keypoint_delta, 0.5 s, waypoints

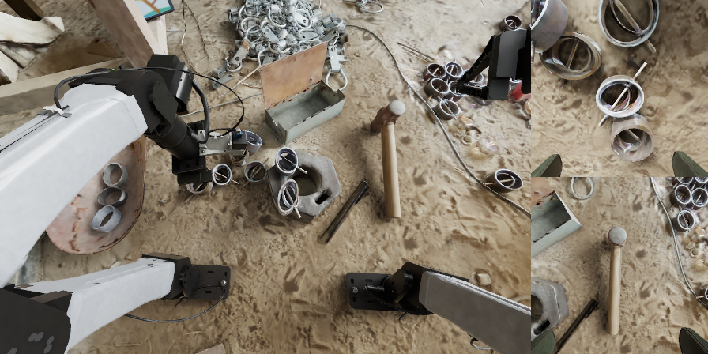R 309 235 228, 2 87 49, 100 -1 -2, 92. L -156 439 223, 10 99 11, 14 9 -99, 84. Camera 542, -4 92 39, 100 4 0

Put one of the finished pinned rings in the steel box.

R500500500495500500504499500 L532569509493501495442501491
